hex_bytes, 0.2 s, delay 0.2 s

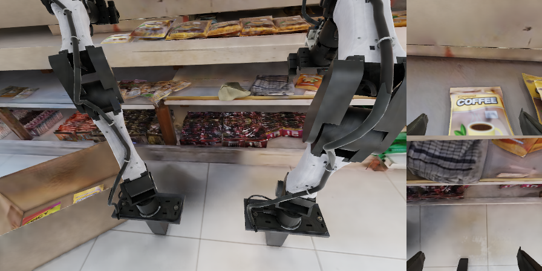R 288 249 512, 7 88 47, 99 -1 -15, 92. L -362 77 773, 0 21 98, 100 2 -1, 91. Camera 736, -5 66 75, 100 7 0

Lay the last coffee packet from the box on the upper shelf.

8008008008008008000007AB78F6E68257C77B2000
